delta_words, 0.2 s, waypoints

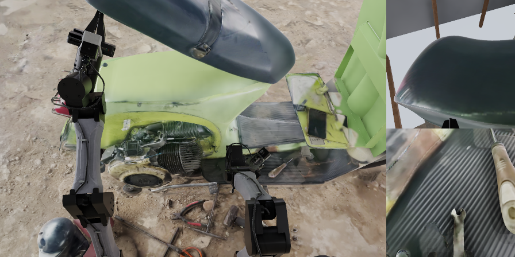R 276 953 479, 62 66 44, 58 0 -82, 23. L -197 338 561, 34 -79 51, 91 41 2, 0. Camera 965, 2 82 58, 100 -3 0

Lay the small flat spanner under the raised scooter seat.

R right 7 down 6 near 2 tipnear 1 cw 1 tipright 1 close 8 L right 12 down 3 tipnear 1 cw 2 tipleft 2
